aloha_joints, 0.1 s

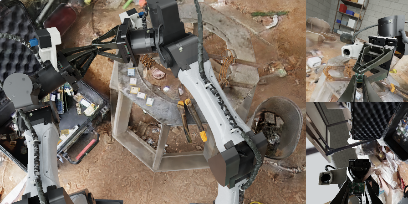R joints 29 109 116 -34 -59 79, 356 153 482, -1 97 -24, -23 -23 -95, 26. L joints 20 73 50 45 72 -39, 347 168 479, 60 -79 12, -78 -54 32, 12. Camera -45 7 1096, 39 2 -92, 4 -100 0
[0.354, 1.276, 0.880, 0.777, 1.253, -0.687, 0.13, 0.508, 1.906, 2.022, -0.589, -1.023, 1.387, 0.27]

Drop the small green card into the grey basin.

[0.355, 1.277, 0.879, 0.780, 1.251, -0.687, 0.11, 0.508, 1.902, 2.023, -0.598, -1.021, 1.387, 0.21]
